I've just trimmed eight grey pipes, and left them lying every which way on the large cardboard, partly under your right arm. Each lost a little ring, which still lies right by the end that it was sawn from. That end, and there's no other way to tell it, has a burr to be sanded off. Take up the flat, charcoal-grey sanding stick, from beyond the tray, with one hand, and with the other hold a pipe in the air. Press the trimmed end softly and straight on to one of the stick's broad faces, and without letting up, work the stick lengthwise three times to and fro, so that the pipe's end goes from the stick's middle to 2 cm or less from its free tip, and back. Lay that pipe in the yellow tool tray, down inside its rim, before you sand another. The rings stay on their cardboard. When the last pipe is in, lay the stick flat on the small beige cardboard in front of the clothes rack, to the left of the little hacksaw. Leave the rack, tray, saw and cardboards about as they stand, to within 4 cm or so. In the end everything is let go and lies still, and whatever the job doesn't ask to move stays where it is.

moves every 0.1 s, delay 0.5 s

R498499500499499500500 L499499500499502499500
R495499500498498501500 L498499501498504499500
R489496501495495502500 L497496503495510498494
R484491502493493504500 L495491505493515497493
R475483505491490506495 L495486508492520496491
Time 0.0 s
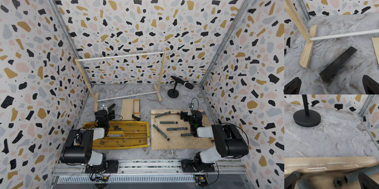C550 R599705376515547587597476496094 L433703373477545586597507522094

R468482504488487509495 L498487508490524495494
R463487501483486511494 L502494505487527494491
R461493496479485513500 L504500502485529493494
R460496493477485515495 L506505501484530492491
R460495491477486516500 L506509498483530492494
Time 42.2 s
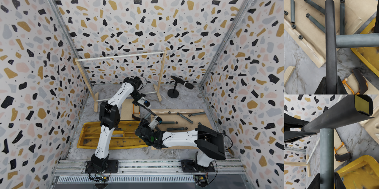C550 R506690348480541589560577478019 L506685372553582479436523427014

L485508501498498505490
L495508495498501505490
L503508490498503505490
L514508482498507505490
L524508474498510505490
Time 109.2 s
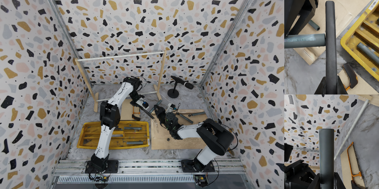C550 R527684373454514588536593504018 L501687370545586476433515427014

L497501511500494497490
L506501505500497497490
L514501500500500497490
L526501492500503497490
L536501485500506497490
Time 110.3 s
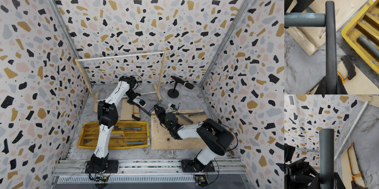C550 R528684373455514588536593504018 L498688373546586478435516426014

L519499493498501495490
L515499497499500495490
R504499504 L512499501499498495490
R507498507 L511499502499498495490
R510497510 L511499502499498495490
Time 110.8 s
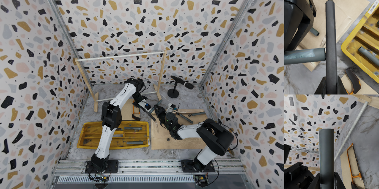C550 R528684373456514589536593503018 L507688366542587474428515433014

R511496511 L510499502499498495490
R508496508 L508499501498498496490
R508495508 L505500500498499497490
R508493509 L502501499
R509492510 L501502499
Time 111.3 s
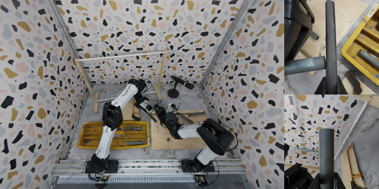C550 R528684373454514588536593503018 L509688365542587473426515434014

R510491511 L500503499
R509490511502503500490 L498503500
R508490509502503500490 L498504500
R508490508502504500490 L497504499
R508489508503504501490 L497504499
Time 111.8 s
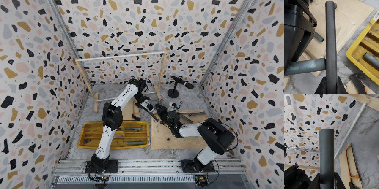C550 R530685375453516587536593503018 L511687365546585473428518433014

R508488508503504501490 L497503499
R508487508503504501490 L497502499
R508488508503504501490 L497502499
R507490506503504501490 L497502499
R506493504502503501490 L497502499
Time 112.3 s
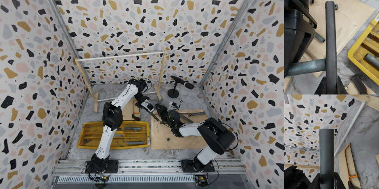C550 R531686376452517586536593502018 L512687365547584473429519433014

R504496502502503500490 L497502499
R504496502 L497501499
R503497501 L497501499
R501497501 L498501499
R500498500 L498501499
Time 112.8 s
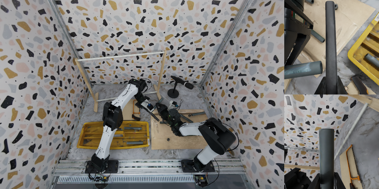C550 R531684377452516586536593503018 L512687366547584473429519433014

L498501499
hold
hold
hold
hold
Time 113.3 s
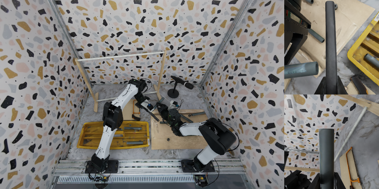C550 R532683378454515587536593503018 L512687365547584473428518433014

hold
hold
R500501500498498500490 L496499504500498500490
R500501500498497499490 L492499508500497500490
R500502500496493498490 L481499516500493500490
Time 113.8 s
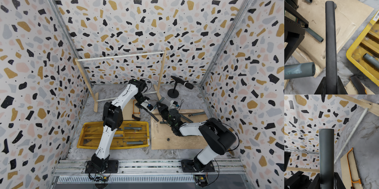C550 R532682378454514588536593504018 L511688365546584472428517433014

R500502500494490497490 L470499525500490500490
R500503500494490496490 L470499525501490500490
R497504499493487495490 L468499524501489500490
R495507497491484494490 L469499523501490500490
R496509497490483493490 L466498524501489499490
R496509496492486494490 L474496520502491499490
R495510494491485494490 L471496520501491499490
R495511493491483493490 L470496520501491499490
